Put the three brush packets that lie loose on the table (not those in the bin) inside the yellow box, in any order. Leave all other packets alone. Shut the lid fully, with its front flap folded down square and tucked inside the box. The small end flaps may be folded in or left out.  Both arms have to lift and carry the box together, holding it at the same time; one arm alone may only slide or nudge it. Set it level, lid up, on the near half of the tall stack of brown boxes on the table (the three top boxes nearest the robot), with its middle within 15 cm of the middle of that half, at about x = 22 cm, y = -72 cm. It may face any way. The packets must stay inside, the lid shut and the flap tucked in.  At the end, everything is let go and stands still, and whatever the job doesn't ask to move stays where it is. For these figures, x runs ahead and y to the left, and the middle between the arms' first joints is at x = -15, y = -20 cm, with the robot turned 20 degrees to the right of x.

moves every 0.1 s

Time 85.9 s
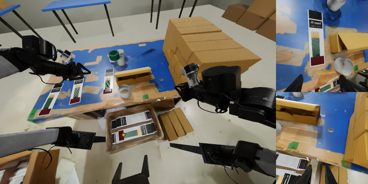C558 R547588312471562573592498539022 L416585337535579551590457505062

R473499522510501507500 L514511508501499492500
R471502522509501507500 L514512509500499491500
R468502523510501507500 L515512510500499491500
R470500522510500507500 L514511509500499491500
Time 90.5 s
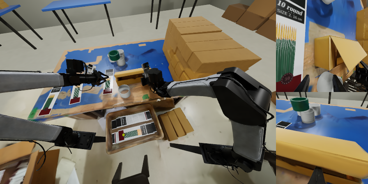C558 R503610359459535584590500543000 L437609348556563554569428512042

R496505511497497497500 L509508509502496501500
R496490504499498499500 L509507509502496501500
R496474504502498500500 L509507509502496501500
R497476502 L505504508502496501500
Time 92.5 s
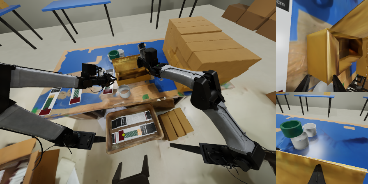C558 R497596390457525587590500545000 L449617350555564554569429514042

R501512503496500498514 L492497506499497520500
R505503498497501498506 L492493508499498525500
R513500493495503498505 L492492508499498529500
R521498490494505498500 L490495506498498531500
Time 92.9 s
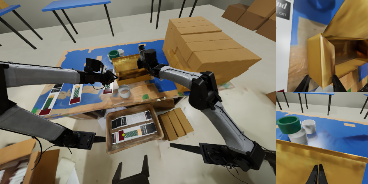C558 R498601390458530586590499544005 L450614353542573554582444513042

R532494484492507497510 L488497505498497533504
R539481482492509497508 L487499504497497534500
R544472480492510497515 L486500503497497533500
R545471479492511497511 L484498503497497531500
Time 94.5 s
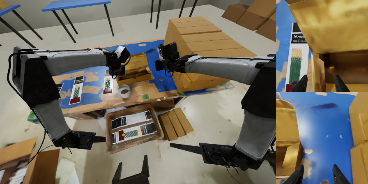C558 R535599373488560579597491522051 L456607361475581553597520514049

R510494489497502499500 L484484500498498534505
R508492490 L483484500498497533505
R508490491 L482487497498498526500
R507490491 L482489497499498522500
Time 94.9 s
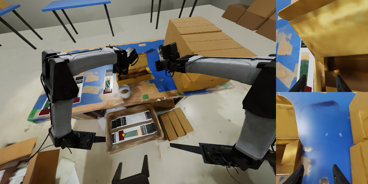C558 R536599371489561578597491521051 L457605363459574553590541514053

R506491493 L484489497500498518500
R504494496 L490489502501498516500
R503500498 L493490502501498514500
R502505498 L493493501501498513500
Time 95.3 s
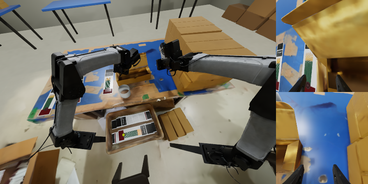C558 R537596370489561579598491520051 L457605364452570553587548514053

R501505499 L493494500500499512500
R500503500 L491493499500499511500
L490492498501499509500
L489492497501499508500
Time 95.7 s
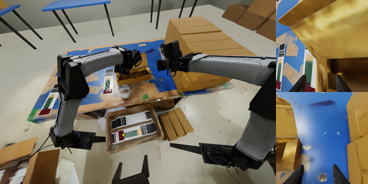C558 R538597370490562578598491520051 L458605365450569552585550514053

L489492497501499508500
L490492497501499508500
L490492497501499508500
L491493497500499507500
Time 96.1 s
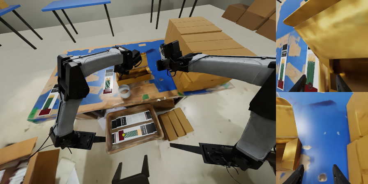C558 R538597370490562578598491520051 L456604364448567553583554515053

L493495498500499505500
L496496500
L499498501
hold
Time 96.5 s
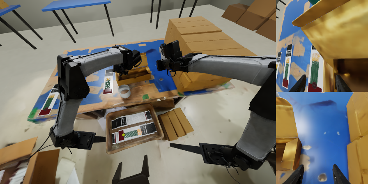C558 R538597370490562578598491520051 L455603364445565553581557515053

L501502501
L501503501
L501502501
hold
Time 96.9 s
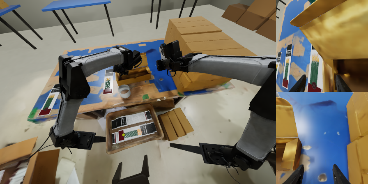C558 R538597370490561578598491520051 L455603364445565552581557515053

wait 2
L500505501501499498500
L500510502501499498500
L498518502501497498500
L495526501501496498500
L494530501500496499500
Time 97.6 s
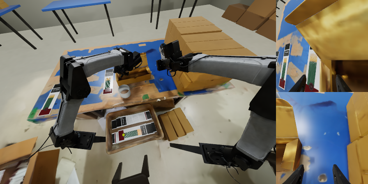C558 R538597370490561578598491520051 L455607364444565552581556518053

L494531500499496499500
L493519502501497498500
L491507502502498497500
L486501501502499498500
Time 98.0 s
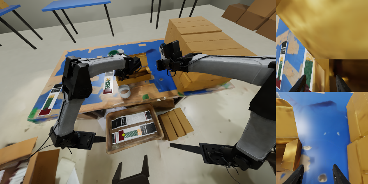C558 R538597370490561578598491520051 L454613364443565551581556518053

L484495501502499497500
L481491499501500498500
L479488498
L480483496498500500500
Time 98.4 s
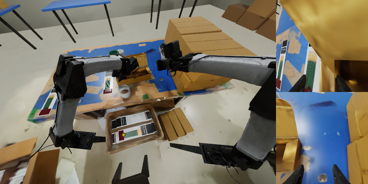C558 R538597370490561578598491520051 L449614363443565550580556519053

L483479495498500501500
L486475496
L486473495
L485473496501501498500
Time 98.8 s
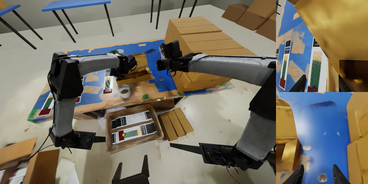C558 R538597370490561578598491520051 L446610362442565550580557519053

L484475498502501497500
L482479498502501497500
L482483500502501497500
L481487498502501497500
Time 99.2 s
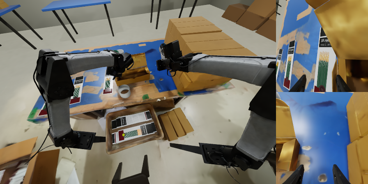C558 R538597370490561578598491520051 L441606361442565550580557519053

L480490498502501497500
L481491496501501497500
L483491496500500498500
L489482496500500497500
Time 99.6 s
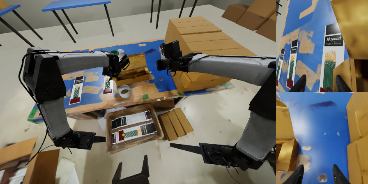C558 R537597370490561578598491520051 L436606360442564549580558519053

L493473496499501496500
L493472490497501492506
L492472486496501488506
R499500500 L490482482497501481510
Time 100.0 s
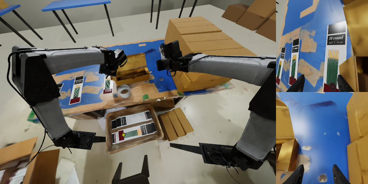C558 R537597370490561578598491520051 L434600358445569548583553518060

R498501501 L489495478497501477507
R490506502 L488508472496502475511
R482509502499499500500 L492513472496502474508
R476512503 L496514471497504473511
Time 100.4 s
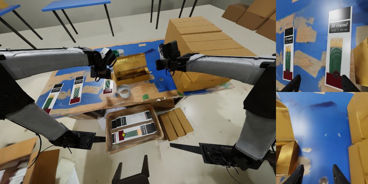C558 R536598372489561579598491520051 L427603348459581542591538517074

R472513502499499499500 L499513471499504472507
R471513501498498499500 L502512470500505472511
R472514500497499499500 L504512470501505473508
R475515501497499498500 L507513472502506474511
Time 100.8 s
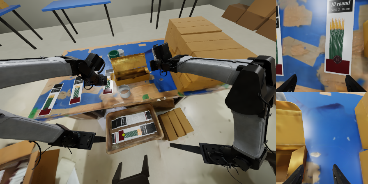C558 R526601375487560579597492522051 L423608335477589538597518515087

R476516500497500498500 L508514473503506475507
R476517499496500498500 L514519486503505479506
R477517498496500498500 L520521497503504483500
R484515496496500497500 L521517506504503487500
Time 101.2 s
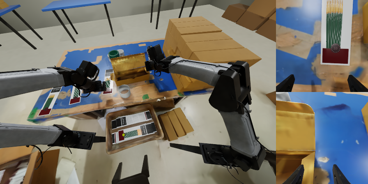C558 R518604378486560579597492523051 L424615328492592538599503514094

R489512496497500497500 L520515511503502491500
R492509496497500498500 L518512513503502494500
R493507498 L518510514503502495500
R493507497 L518505514503502496500
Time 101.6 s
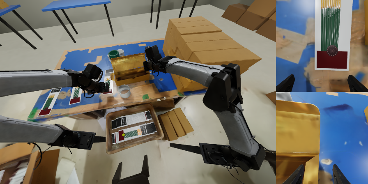C558 R515604379486560579597492524051 L427621330493593536599502513094

R493508495497500498500 L517499515505501495500
R494509494497500498500 L515497516505501495500
R494509494497500498500 L513499513504501496500
R495507495 L512501510503501497500
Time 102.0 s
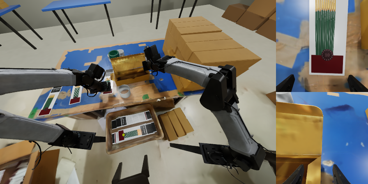C558 R514604380485560579597492524051 L429622332494593536599501513094

R496506496 L512503509502502497500
R497506495498501499500 L510500508503501497500
R498507494 L508497508503501497500
R498508493498501498500 L508495507504501497500
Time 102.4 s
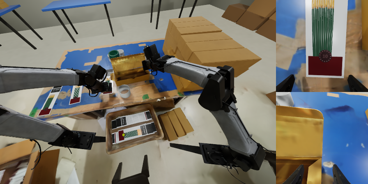C558 R513604381485559579597492524051 L430624332494593535599502513094

R498508493498500498500 L507494507504501497500
R498508493498500498500 L507495506504501497500
R498508494497500498500 L506495506503501497500
R500508495497500498500 L505496505503501497500
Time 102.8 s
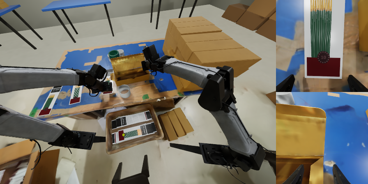C558 R512604379486560579597492524051 L431624333494593536599501513094

R502507497 L504496504502501498500
R502504499 L504497503
L503498501
L502498500
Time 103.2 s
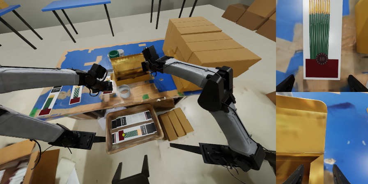C558 R513606379487561578597491524051 L431623334495593538599500513094

L502498500
L501498500
hold
hold
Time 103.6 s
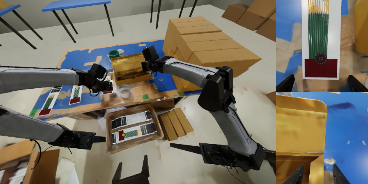C558 R513606379487561578597491524051 L432623334496593538599499512094

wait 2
R500504502501500501500 L499504499
R499508502502501502500 L498510498
R498515502 L497517498
R498519502502501502500 L495524497
R497517502503501502500 L494528494
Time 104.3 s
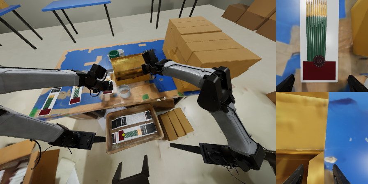C558 R513612378488562577597491523051 L432624335498591540599497512094

R497516501503500502500 L494530493497501502500
R500503504504500502500 L495528493496501502500
R504490507505500503500 L495526493496500502500
R508484509505499503500 L495522493496500502500
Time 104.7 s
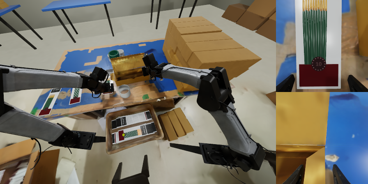C558 R514616378488562577597491523051 L432629335498592540599498511094

R512484508504499502500 L494520491496500502500
R515483505501498501500 L493518491496500502484
R518481501499499499500 L493517491496500502484
R517473502 L495514493497500502480
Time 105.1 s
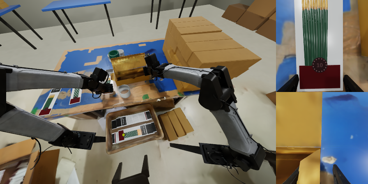C558 R516617379487562578597492523051 L433630335498591540599497511077

R514464501501499499500 L497511496497499501488
R512458502 L491508490496499503492
R511452504503498501500 L485506485495499504500
R513453504504498502500 L480493483496498505500
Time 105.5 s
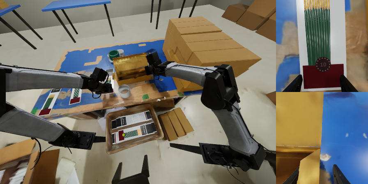C558 R520616379489564576597490523051 L432629335498592540599498511067

R514456505504498502500 L476481482498498505500
R513457506505498503500 L476470486500498505500
R512460506506498503500 L477466489502499506500
R511463505506498503500 L478467491502500506500
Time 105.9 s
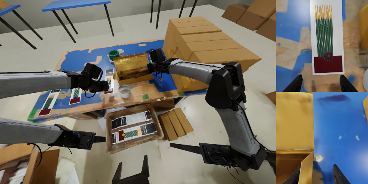C558 R524612380489564576597490522051 L429617333498590544599497511067

R506465505506498504500 L482479494500500506500
R505464505507498504500 L485476499501502505500
R505463506507497504500 L488473500501504505500
R508463506507497504500 L490465502502506504500
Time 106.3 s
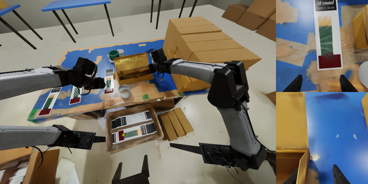C558 R527613381489565576597490523051 L427607333498588548600498507067

R506462506507498504500 L491473501502505503500
R506462506507498504500 L493474505502505502500
R505462505506498504500 L495477506501505502500
R505463504506498503500 L497473510502506501500
